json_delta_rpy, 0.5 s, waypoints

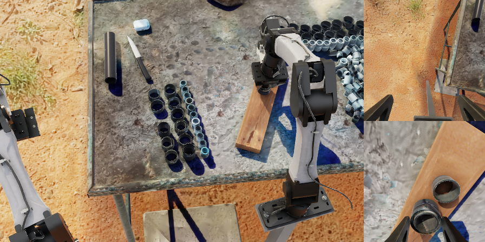R 388 -366 55, 9 -1 -100, -16 -99 0, 46. L 281 362 295, 46 1 -89, 3 -100 0, 92. Camera -361 130 1255, 50 -15 -86, -28 -96 0

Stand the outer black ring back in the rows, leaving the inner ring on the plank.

{"right": {"position": {"x": 0.0, "y": 0.0, "z": 6.0}, "rotation": {"roll": -0.2, "pitch": -0.5, "yaw": 0.1}, "grip": 0.38}, "left": {"position": {"x": -0.1, "y": -0.1, "z": 0.1}}}
